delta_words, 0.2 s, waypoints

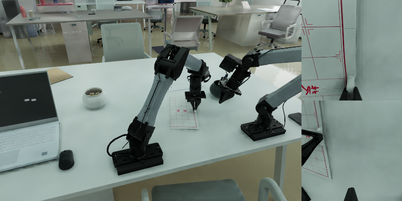R 357 527 846, -37 93 2, 93 37 -6, 0. L 244 603 895, 9 100 -1, 99 -10 -6, 8. Camera 631, 0 53 85, 100 -1 0

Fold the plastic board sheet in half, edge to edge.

R right 7 up 6 away 6 ccw 3 tipright 1 open 14 L open 15
